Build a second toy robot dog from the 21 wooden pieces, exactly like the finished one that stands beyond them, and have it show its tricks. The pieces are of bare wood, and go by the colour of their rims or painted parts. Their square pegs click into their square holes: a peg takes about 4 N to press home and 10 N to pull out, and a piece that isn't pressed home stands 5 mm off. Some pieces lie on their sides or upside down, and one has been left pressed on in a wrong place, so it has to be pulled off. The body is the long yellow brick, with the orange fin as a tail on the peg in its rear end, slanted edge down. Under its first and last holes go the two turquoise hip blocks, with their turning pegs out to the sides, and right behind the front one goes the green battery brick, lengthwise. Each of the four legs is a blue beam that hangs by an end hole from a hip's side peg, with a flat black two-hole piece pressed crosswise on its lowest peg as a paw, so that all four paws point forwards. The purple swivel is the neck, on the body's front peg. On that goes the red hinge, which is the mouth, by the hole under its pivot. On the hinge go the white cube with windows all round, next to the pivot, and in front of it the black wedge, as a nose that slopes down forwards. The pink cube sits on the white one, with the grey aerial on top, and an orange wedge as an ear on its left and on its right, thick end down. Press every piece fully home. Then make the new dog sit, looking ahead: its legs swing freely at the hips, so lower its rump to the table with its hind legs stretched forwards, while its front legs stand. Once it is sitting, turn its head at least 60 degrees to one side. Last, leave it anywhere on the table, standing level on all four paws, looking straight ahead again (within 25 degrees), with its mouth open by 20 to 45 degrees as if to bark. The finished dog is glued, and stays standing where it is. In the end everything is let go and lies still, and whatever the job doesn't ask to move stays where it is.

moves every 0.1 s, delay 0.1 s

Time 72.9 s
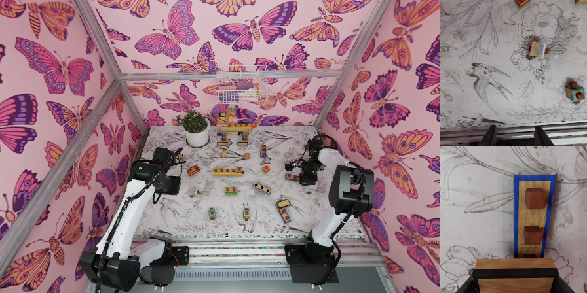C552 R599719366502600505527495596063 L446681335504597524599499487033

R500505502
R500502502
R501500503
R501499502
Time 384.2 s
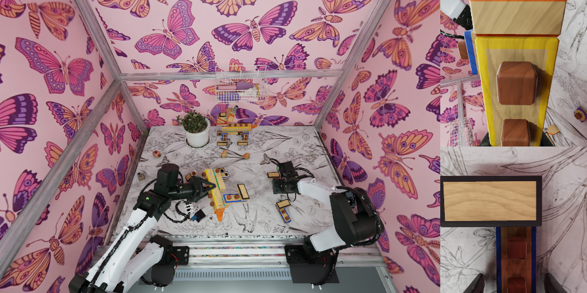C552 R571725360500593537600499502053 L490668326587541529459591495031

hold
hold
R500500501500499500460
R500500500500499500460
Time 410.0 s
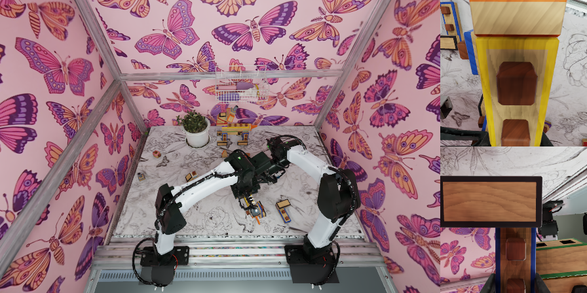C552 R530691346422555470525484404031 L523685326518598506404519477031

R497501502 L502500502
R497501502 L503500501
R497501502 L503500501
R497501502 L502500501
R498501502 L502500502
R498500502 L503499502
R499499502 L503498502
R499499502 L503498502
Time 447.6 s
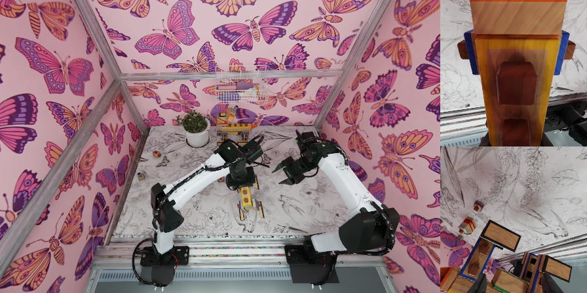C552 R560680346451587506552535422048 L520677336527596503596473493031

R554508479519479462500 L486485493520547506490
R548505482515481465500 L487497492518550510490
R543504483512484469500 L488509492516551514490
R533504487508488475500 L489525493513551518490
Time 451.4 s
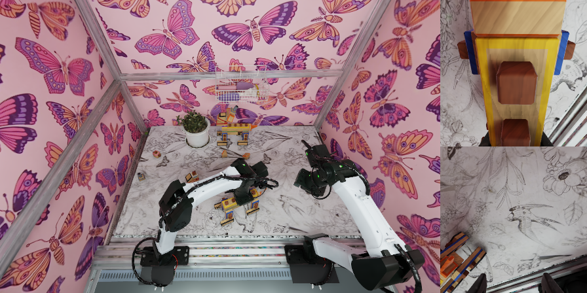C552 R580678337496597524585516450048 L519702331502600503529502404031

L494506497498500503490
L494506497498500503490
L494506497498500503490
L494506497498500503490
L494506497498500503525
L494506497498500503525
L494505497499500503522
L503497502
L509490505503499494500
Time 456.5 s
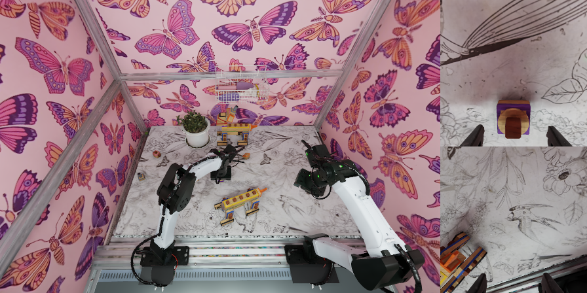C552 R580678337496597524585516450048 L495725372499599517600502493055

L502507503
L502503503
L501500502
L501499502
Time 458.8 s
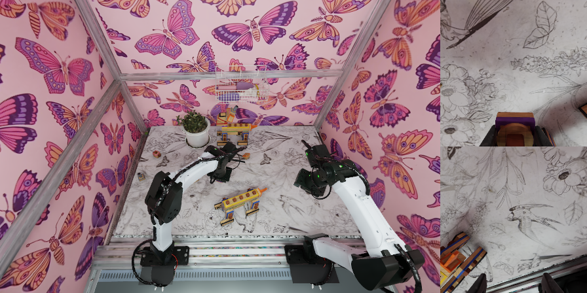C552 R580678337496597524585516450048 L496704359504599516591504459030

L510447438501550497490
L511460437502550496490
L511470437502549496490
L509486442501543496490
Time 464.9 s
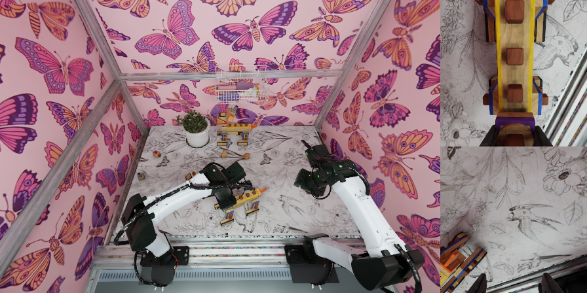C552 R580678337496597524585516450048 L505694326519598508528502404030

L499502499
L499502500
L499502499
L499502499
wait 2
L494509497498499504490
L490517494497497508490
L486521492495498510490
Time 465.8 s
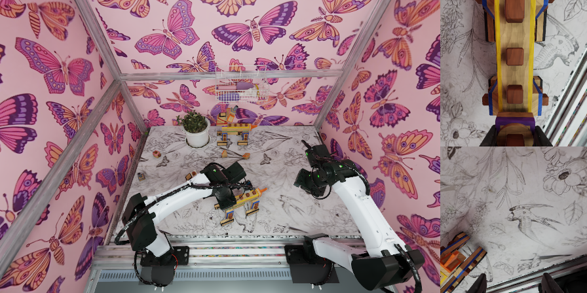C552 R580678337496597524585516450048 L505694326518598507528502404030

L484525490494498511490
L485521491495499510490
L485520490494499510490
L485520490494500509490
L485520490494500509490
L494510496498500503490
L504500501502500497490
L503500501502500497490
hold
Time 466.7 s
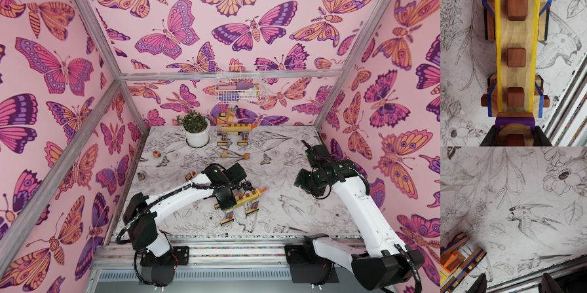C552 R580678337496597524585516450048 L505696326516598507529502404030

L501501500501500498520
L501501501501500498520
L501501501502500498517
L502497502
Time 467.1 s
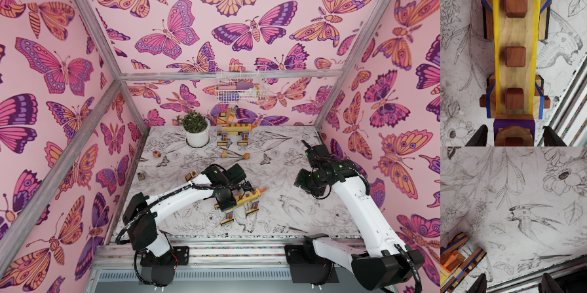C552 R580678337496597524585516450048 L505697325516598507529502404048

L503494502502500498500
L502494501
L501494500
L501495500
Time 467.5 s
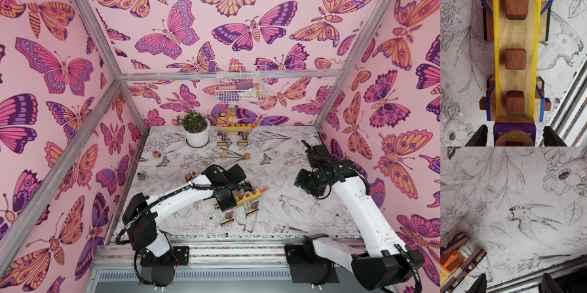C552 R580678337496597524585516450048 L505697326517598507530502404048

L501496500
L501497501
L501498501
L501498501
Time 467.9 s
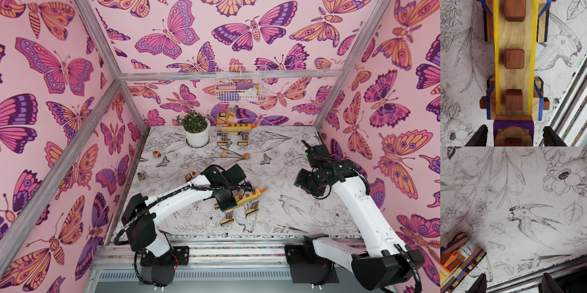C552 R580678337496597524585516450048 L505696326518598508529502404048

hold
hold
hold
hold
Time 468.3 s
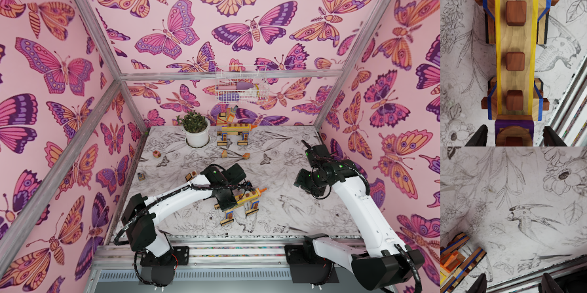C552 R580678337496597524585516450048 L506696326519598508529503404048

hold
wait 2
R494501512504500499505 L495493497499500502500
R487502523507500498505 L490485493497500504500
R475506538511497497500 L487469496499498502500
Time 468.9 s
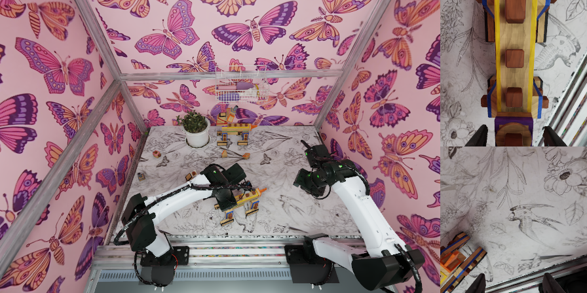C552 R579678338496597525586516452051 L505695325518598508529502404048

R467510548514496496500 L484458499501497499500
R456514557517493495500 L469452509507490493500
R449515564519491495500 L454450519511484487500
R444516568520489495500 L435460524514476487500
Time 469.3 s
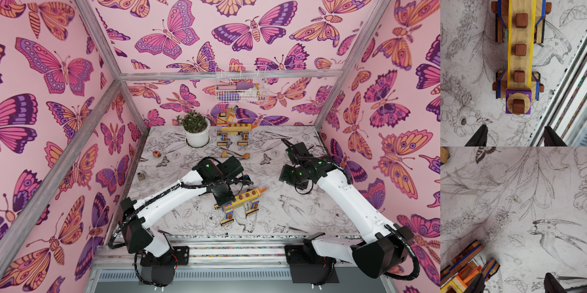C552 R566682349496595532591517463053 L501681327522597513534505406048

R443516569520489495500 L428474523513473489500
R442513568521488495500 L426501518508471495500
R441508569522487495500 L428517518505470498500
R439504571523486495500 L433535514499471502500
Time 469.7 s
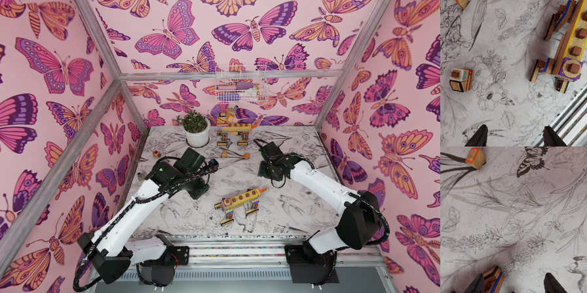C552 R547693364497591541597513479053 L476671334526591533562511422048

R438503572523486495500 L437544510496472504500
R438505570522485495500 L450548505492477504500
R439507568521485494500 L458547501491481504500
R440507566521485494500 L471538500492486503500
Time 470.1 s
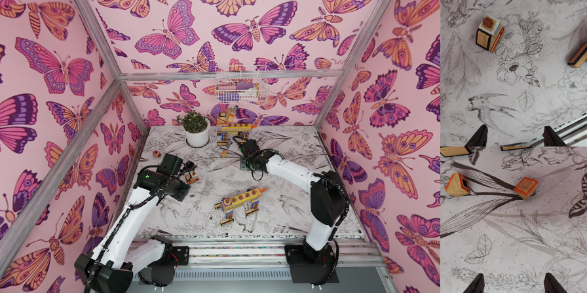C552 R527700382494585553599510496053 L455685336511594532582510444048

R440508564520486494500 L479531499494490502500
R447506557518488496500 L487522500495494501500
R453505551516490497500 L491518500496495501500
R467504538513493498500 L495513501498497501500
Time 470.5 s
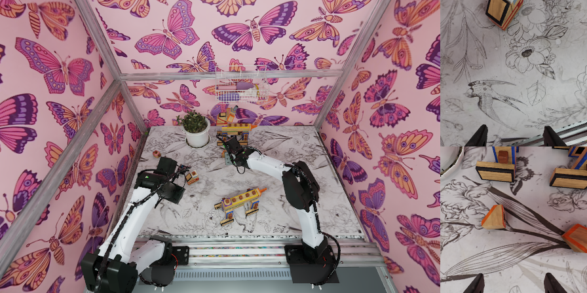C552 R509707397489578562599504512053 L447693335505596526588508453048

R476505530511496499500 L497511501
R487506518508498499500 L497509501
R492506513506500500500 L498508501
R495502510505500500500 L498508500
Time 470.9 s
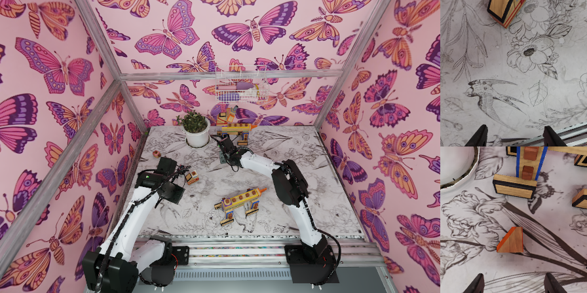C552 R503711403487575565598501518053 L447694335505597525588508454048

R496499509505501500500 L498508500
R496499508504501500500 L498506500
R497499508504501500500 L499503501
R496500508504500500500
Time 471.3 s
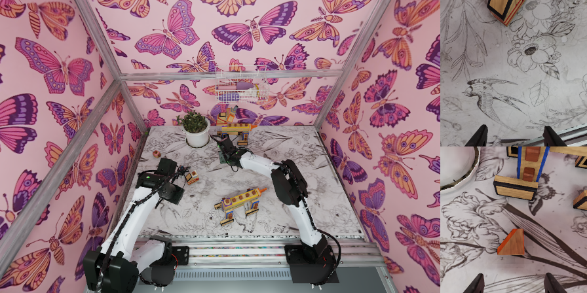C552 R502711404487574566598501518053 L447695335504597525589508454048

R496500508504500500500
R497499507503500500500
R497497505
R498494504
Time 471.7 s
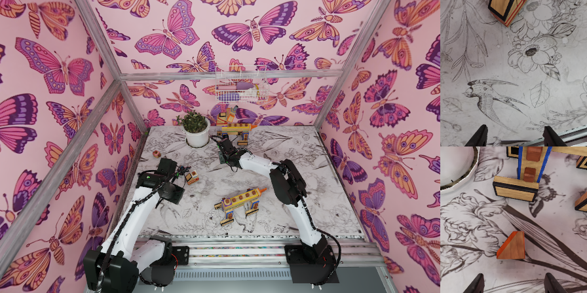C552 R502712405488573567598500518053 L446696335504597525589508455048

R498495503
R499498501
hold
hold
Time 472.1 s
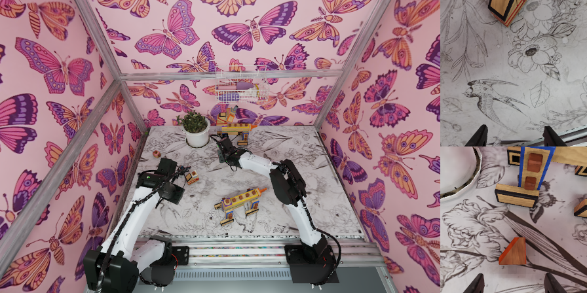C552 R501711406487572569598501517053 L446696335504597525589508455048

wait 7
R498507502500500500500
R495512505501499501500
R494521508
R495526510
R496524511
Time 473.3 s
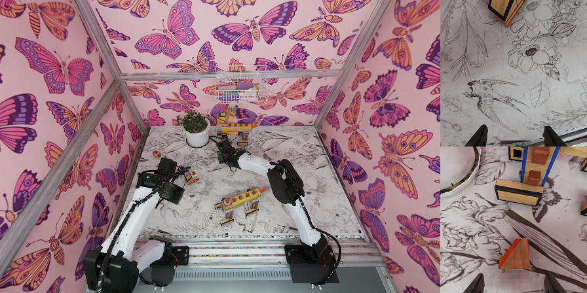C552 R501716407488572568598500518053 L446696335504597525589508455048

R497518511
R498509511501500502500
R499503510
R499499508
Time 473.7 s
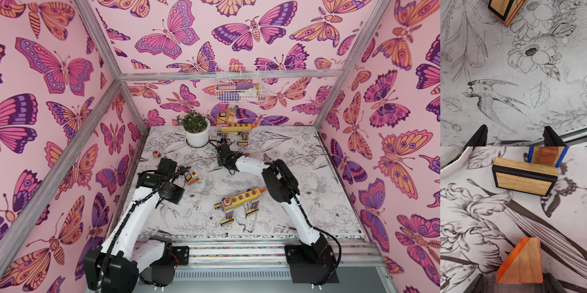C552 R499723408488573568598499518053 L446696335504597525589508455048

R501499505
R501500504
R501500504
R501500504
R502500504
R501500503
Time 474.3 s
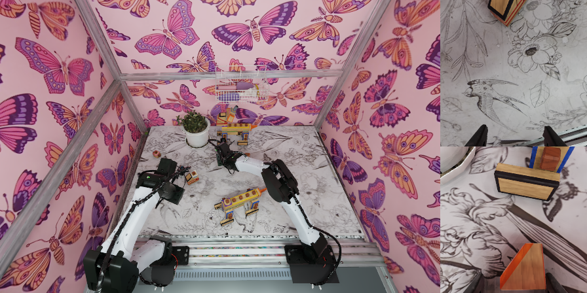C552 R499723409487572568598500518053 L446696335504597525589508455048

R501500503
hold
hold
hold
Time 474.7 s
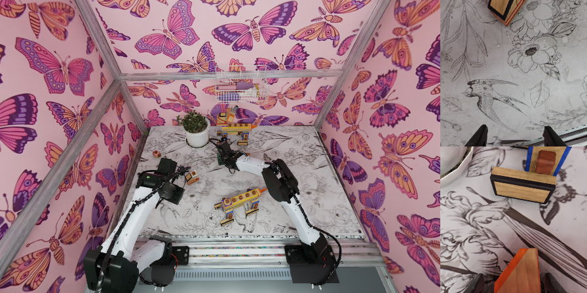C552 R500723410487572568598501518053 L446696335504597525589508455048

hold
hold
R500499500500500500460
R500500500500500500460
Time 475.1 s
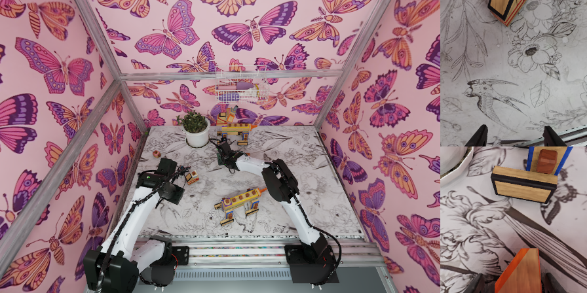C552 R499723410487572568598501518053 L446696335504597525589508455048

R500500500500500500466
R500500500500500499470
R500500500500500499470
R501500500500500500470
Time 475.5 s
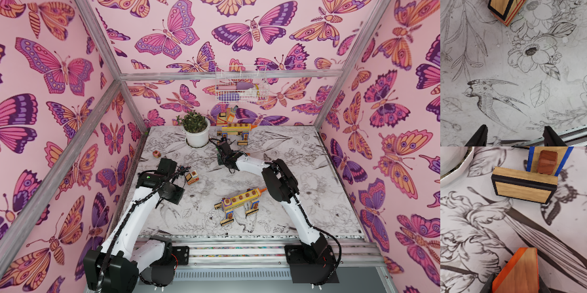C552 R499723410486572568598501518031 L446696335504597525589508455048

R501493498499499499490
R499485497499497499490
R497476494500489500490
R497468492502481501490
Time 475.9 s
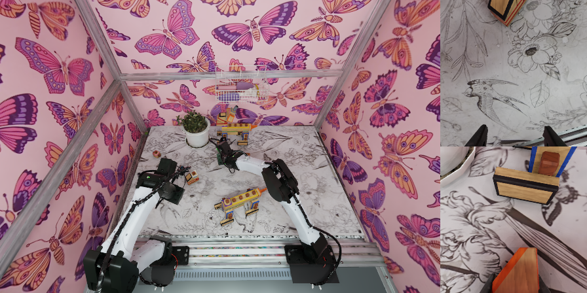C552 R499723410486572568598500520031 L446696335504597525589508455048

R503467485503471502490
R509466480505463503490
R514470475506457504490
R515475471506453504490
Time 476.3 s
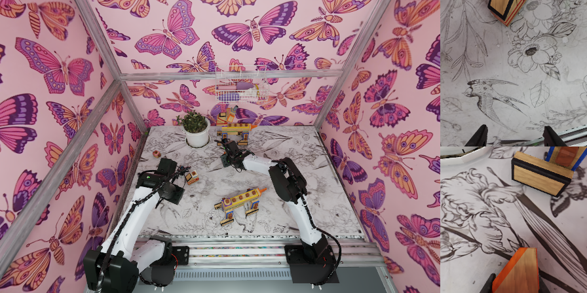C552 R503721405471575560590500544031 L446696335504597525589508455048

R516480466504451503490
R516483461503450503490
R518482460503451504490
R521484457502452504490
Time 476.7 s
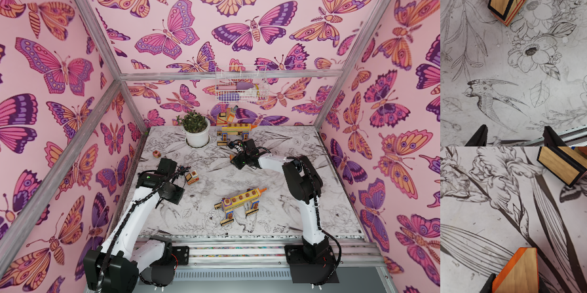C552 R512720399449574543565500576031 L446696335504597525589508455048

R519489464502459504490
R516493469501466503490
R507499479501479503490
R499505487500488503490
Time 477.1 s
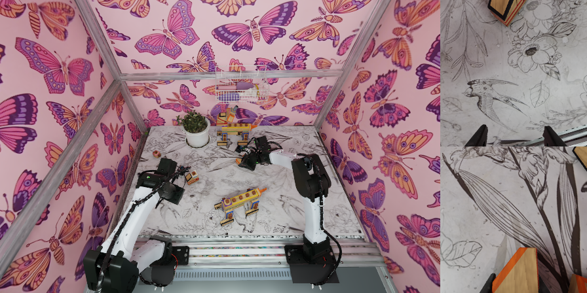C552 R521720394437573526536499593031 L446696335504597525589508455048

R495509489498494503490
R496514488496496502490
R496510488496497502490
R497506488496497502490
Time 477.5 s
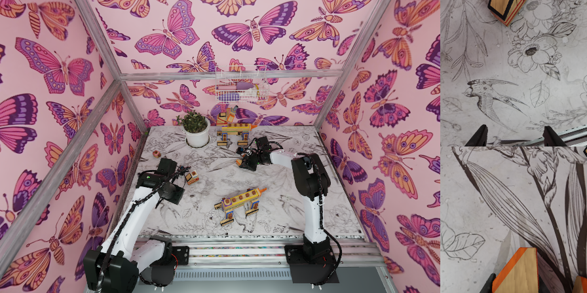C552 R521722393435573523531497595031 L446696335504597525589508455048

R497503488497497502490
R497503488496497502490
R497504488496498502490
R497504488496498503490
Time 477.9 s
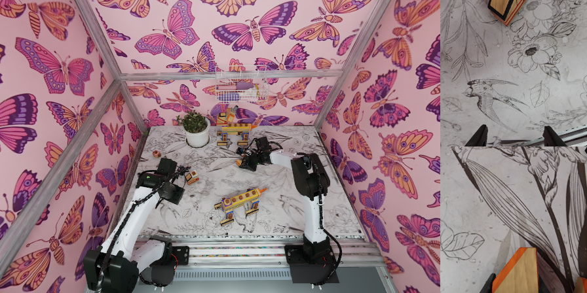C552 R521722393435573523531497595031 L446696335504597525589508455048

R498504488496498502490
R498502491497499501490
R498500495
R499500496
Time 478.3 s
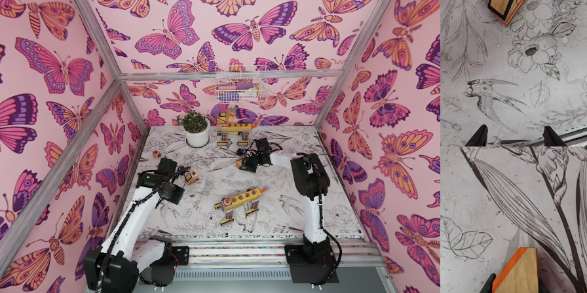C552 R521723391433572521529499596031 L446696335504597525589508455048

R499500497
R499500497
R499500497
R500500497
R500500497
R500500497
R500500497
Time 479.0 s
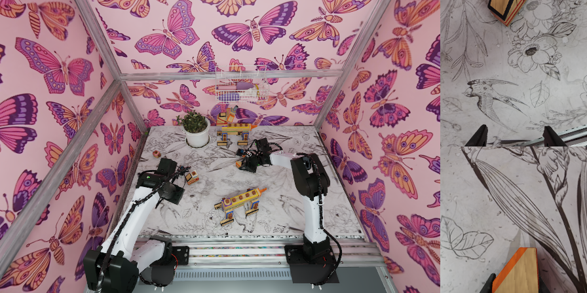C552 R520723391433571520529500596031 L446696335504597525589508455048

R500500498
hold
hold
hold
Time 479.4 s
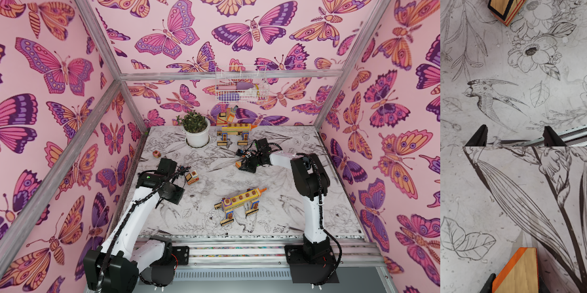C552 R520723390433571520529500596031 L446696335504597525589508455048

hold
R501499501500500500519
R501499501500500500519
R501499501500500500518
R500497505
R501497506
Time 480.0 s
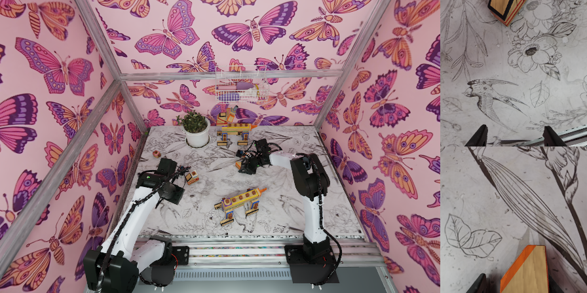C552 R520724389434573518528503596049 L446696335504597525589508455048

R501497506
R501497506
R505489503501501500500
R510482501500501500500
R515465506502509500500
R519449514505517501500
R515446519509534504500
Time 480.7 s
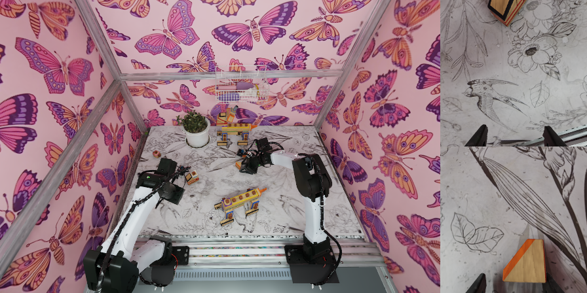C552 R521722388434573517529504595049 L446696335504597525589508455048

R509453521510547507500
R505472515509555507500
R500480513509557507500
R502484511510557507500
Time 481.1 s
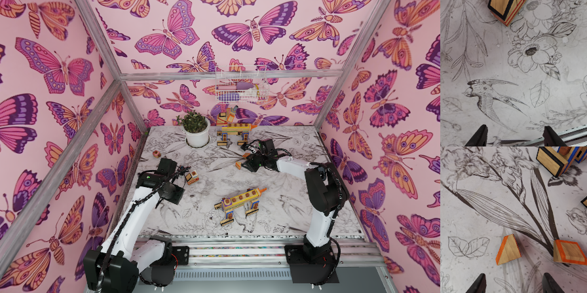C552 R525709389447570547565498576049 L446696335504597525589508455048

R508482512511559507500
R511482511512559507500
R513483508513559506500
R513488504513558505500
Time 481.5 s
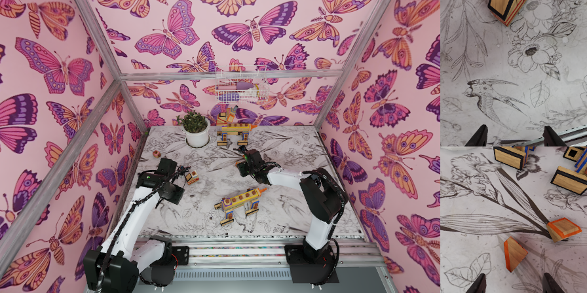C552 R522709386475567569593497537049 L446696335504597525589508455048

R511493503513556504500
R506498505511549503500
R504502504509542502500
R504506504507530501500
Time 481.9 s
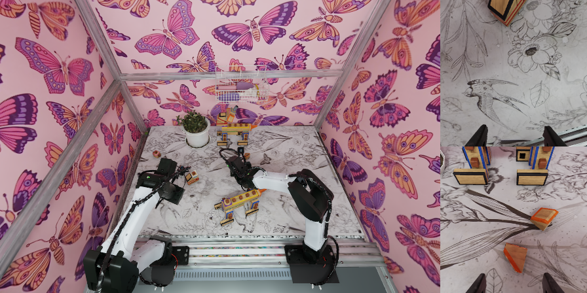C552 R519707385506561579600500493049 L446696335504597525589508455048

R503509505506521500500
R505512504504513498500
R504512504503508497500
R504507503504505497500
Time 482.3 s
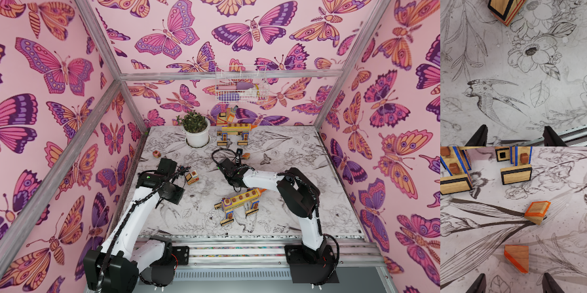C552 R518710385518560578597502476049 L446696335504597525589508455048

R502502504504504498500
R502500504504503498500
R502500504504503498500
R502500504504503498500
R502500504504503498500
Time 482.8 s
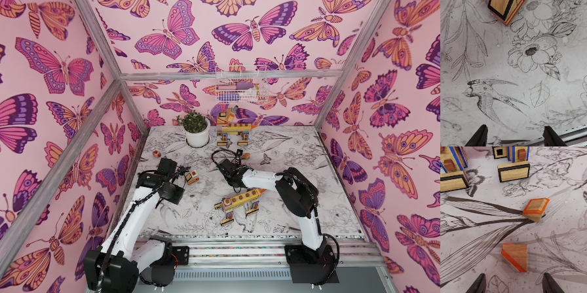C552 R519711385520559578597502474049 L446696335504597525589508455048

R501501504503503498500
R500501503502502499500
R499499502
R499496502
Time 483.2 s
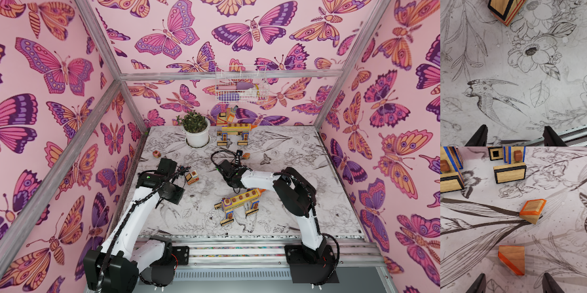C552 R519712385523557579596500472049 L446696335504597525589508455048

R499496502
R499497501
hold
hold
